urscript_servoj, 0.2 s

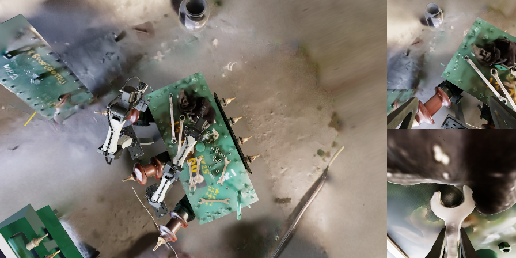R joints 37 147 129 -72 0 -14, 394 88 13, 0 0 -100, 77 -64 0, 18. L joints 44 76 99 -83 6 11, 212 386 326, 43 27 -86, 53 -85 -1, 94. Camera 423 35 2001, -1 4 -100, 92 -40 -3
servoj([0.6397, 2.5584, 2.2463, -1.2642, 0.0004, -0.2420]) # right
rq_move(206) # right
servoj([0.7751, 1.3238, 1.7238, -1.4478, 0.1040, 0.1904]) # left
rq_move(0) # left

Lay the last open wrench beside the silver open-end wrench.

servoj([0.6376, 2.5376, 2.2209, -1.2723, -0.0031, -0.2443]) # right
rq_move(255) # right
